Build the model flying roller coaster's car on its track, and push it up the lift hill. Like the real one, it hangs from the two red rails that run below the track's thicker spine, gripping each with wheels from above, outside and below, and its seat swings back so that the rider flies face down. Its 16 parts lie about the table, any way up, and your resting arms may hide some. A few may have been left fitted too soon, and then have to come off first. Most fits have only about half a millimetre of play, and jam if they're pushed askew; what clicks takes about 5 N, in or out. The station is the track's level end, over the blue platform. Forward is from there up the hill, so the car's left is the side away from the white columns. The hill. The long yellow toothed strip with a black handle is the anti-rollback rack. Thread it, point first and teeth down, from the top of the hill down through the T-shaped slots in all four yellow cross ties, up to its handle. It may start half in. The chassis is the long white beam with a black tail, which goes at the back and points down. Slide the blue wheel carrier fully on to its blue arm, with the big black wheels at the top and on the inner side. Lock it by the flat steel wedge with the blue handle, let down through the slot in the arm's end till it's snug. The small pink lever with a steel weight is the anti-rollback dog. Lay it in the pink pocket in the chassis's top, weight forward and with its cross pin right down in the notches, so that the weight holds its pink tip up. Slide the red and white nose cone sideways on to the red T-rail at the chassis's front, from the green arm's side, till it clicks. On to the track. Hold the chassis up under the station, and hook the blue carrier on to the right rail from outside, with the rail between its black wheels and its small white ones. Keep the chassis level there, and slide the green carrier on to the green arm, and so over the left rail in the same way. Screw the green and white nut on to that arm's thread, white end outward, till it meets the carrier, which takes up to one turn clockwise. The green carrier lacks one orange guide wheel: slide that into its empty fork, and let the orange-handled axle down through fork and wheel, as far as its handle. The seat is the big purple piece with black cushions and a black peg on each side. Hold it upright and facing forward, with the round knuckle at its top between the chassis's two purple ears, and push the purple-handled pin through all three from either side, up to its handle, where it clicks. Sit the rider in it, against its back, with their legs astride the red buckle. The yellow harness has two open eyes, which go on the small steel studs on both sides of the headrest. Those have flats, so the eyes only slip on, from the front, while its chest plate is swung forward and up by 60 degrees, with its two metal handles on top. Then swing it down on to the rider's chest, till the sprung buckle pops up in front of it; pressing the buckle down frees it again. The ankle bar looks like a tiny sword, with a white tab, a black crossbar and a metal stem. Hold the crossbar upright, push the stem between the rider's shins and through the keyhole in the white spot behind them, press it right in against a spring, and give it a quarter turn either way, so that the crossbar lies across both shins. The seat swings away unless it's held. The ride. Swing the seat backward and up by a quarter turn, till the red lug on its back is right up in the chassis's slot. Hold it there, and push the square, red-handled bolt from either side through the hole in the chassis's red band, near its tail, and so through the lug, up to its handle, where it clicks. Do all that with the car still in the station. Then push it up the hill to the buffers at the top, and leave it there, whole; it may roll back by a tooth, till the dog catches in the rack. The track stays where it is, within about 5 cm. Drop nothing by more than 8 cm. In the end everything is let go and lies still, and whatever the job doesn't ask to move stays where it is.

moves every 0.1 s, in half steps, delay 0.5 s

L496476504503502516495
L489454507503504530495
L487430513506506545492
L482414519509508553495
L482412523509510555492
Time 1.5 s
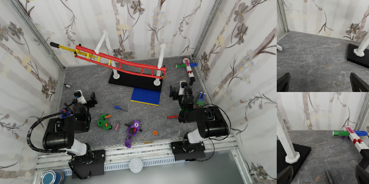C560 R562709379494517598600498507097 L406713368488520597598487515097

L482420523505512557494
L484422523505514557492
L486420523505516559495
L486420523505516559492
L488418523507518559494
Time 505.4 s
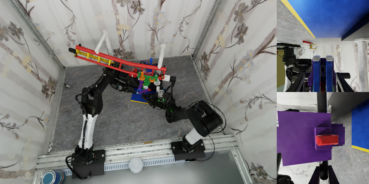C560 R502710361419522555522597493014 L492715376583551478528497596051

L477498514496496496500
L475500514496496496500
L475502514496496496500
L475502514496496496500
L475502514496496496500
L475502514496496496500
L475502514496496496500
L479502512496496496500
L487502507496498496500
L500504500496500496500
L506504497496502496500
L506504497496502496500
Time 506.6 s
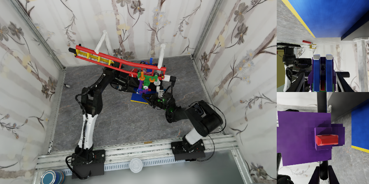C560 R502710361419522555522597493014 L491715377583551479527497596051

L506504497496502496500
L506504497496502496500
L506502497496502496500
L506502497
L506502497
L506502497
L506502497
R494500501501502506490 L495506484510510499500
R486500505503502514490 L485510469524518502500
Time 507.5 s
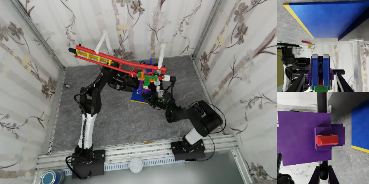C560 R502710361419522555522597493014 L488715378584551480525497597051

R486500503503500514490 L474514456534526505500
R492498499501500510490 L466504451543528508500
R498498498499500506525 L463486459554532507500
R500500496498500504525 L461478462558534507500
R500500496498500504521 L459482468558538507500
R500514496492500501500 L457492464551538511500
R518518483488500499500 L455498462547540510500
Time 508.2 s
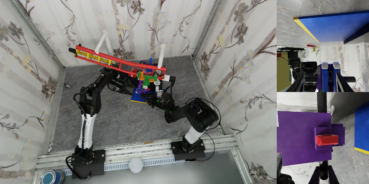C560 R501711362419517555518598496014 L486720372581554476535490593051

R533518473488500499500 L454498458545542512500
R551516464486502495500 L454494458545544510500
R561508463484502495500 L452490458545546510500
R577512469475504484500 L453488460541544510500
R585532469462504475500 L455490464537542509500
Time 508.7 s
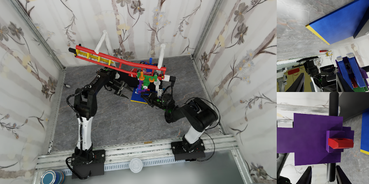C560 R500708362418513556515599500038 L479718366574563477554465577051

R575552470456504470500 L463492469529536509500
R575576464445502465500 L463492469528536506500
R578586461437502462500 L463492469528536506500
R574570462443502467500 L465490469526532506500
R574560454444502469500 L465488469528534506500
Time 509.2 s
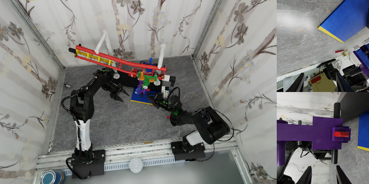C560 R513701358421512560517599502038 L472718360565572476571452551051

R575564444443500469500 L463486469528536506500
R569560446444502473500 L466488473524534506500
R570554438446502475506 L464488473523534508496
R572550432446502475506 L462490471525536508500
R566542436450502478500 L465490469523534508500
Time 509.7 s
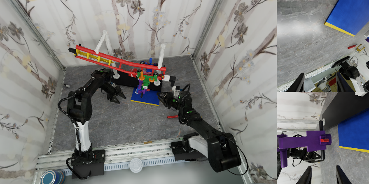C560 R528703356429536561534593484038 L467718355559577474580448529051

R566538430450502478500 L463488469524536506500
R567540424448502477500 L460488470524538506500
R563542427450506480500 L464490473522534506500
R565542423450506478500 L464488473521536508500
R565540417448506477500 L462488471521540508500
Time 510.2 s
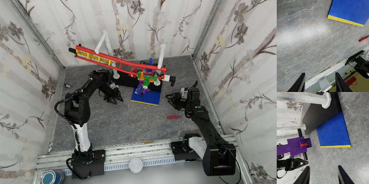C560 R544708353443560556548580464044 L462717351552581474585448506048

R563534423452508480500 L464488473520536506500
R561534419452508480500 L462490471520538506500
R562534413450508478500 L460490470519538508500
R558530417452508480500 L464490471519536508500
R558530413452508480500 L464488471519538508500
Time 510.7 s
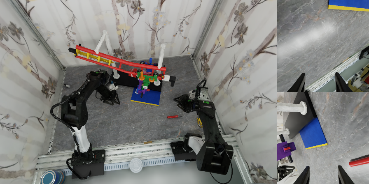C560 R558711347456576547557564449044 L457716348545586474585450482048

R560530409452510480500 L462488471519540508500
R554526412453510482500 L464488473517536508500
R554526408451510482500 L464488473517538508500
R554524406452510480500 L462490471517540508500
R550522410453510482500 L464490473517536508500
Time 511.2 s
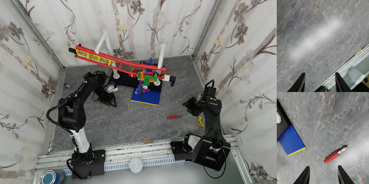C560 R571714339472589535563544437044 L452715344538589475580455460048

R550522408453510482500 L462490473517538508500
R553524404453512482500 L462488473517540508500
R548522408455512484500 L466490475515536507500
R523518422462508493500 L462490471517542510500
R499514438468504501500 L459490468519546512500
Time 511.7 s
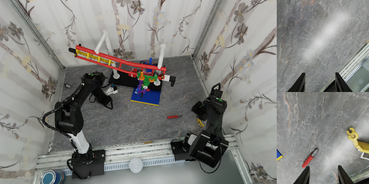C560 R585719330490597520564522427044 L447714341530592477570462439048

R485512446473504508500 L453488466521552514500
R478512450475506512500 L451486468521554514500
R476512452477506512500 L451486468521556516500
R476510454479508512500 L451488466521556516500
R476510454479508512500 L451490466519556518500
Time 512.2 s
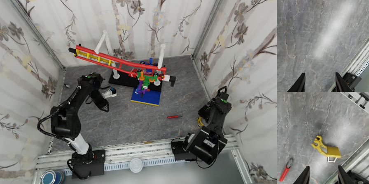C560 R596720323505599509563503422044 L441712337523595480555471422048

R474510454479508512500 L451490468519556518500
R474510454479508512500 L452490470518556520500
R474510454479508514500 L452490470518556522500
R474510456479508514500 L454490472518552524500
R474510456479508512500 L460492476516546521500
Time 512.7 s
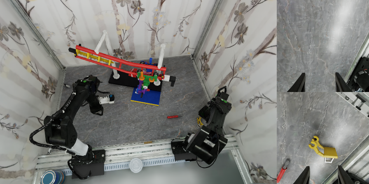C560 R596721322506600508563502423044 L435710332512598486531483407048

R476510456479508512500 L466496481514540519500
R476510456479508512500 L477498490511528515500
R474510456479508514500 L481500492509524513500
R474510456479508514500 L482498494509520513500
R474510456479508514500 L481500490509522513500
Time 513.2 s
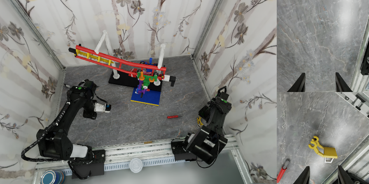C560 R596721322506600508563502423044 L427707326500600495502495400048

R476510456481508512500 L481498488509522515500
R476510456481508512500 L481498488509522515500
R476510458481508512500 L487498491507518513500
R475510460481506512500 L490500495505514508500
R475510460481506512500 L494502497503508506500
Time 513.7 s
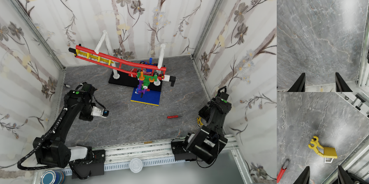C560 R596721322506600507563502423044 L422707323491600500486499401048

R475508460481506512500 L496504498504506504500
R477508460483506513500 L498504498504504504500
R477508462483506511500 L498504498504504502500
R477508462483506511500 L498502500504504502500
R477508464483506511500 L498502500504504502500
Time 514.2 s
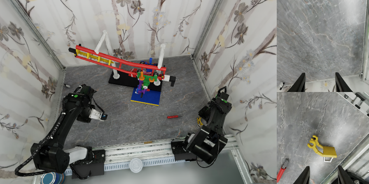C560 R596721322506600506563501422044 L420706321487599504478501402048

R477508464483506511500 L498502500504504502500
R477508464483506511500 L498502500504504502500
R477508464483506511500
R477508464483506511500
R477508466483504511500
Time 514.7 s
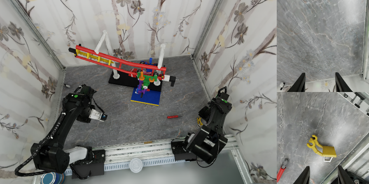C560 R596721321506600506563501422044 L420706321487599503477500403048

R482506472487504509500
R488504481492502505500
R491502487494502503500
R493500489
R493500489
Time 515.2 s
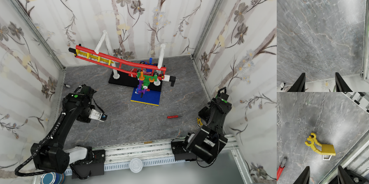C560 R595721320504600503562500422044 L420706321487599504477500403048

R493500491
R493500491
R495500492
R495500492
R495500492
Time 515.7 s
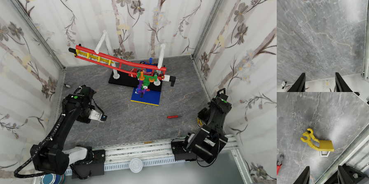C560 R594722318502600500561499421044 L420706321486599505476502403048

R495500492
R495500492
R493500491
R493518493
R494532495498502502500
R496540496
R500536502
R503528508
R503522508
R503516508
R501514506
R502516504
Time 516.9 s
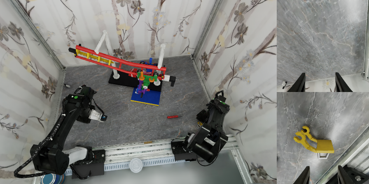C560 R593727316501600497560498420044 L420706321486599505475502403048

R500518504
R500516502
R500510504
R500504504
hold
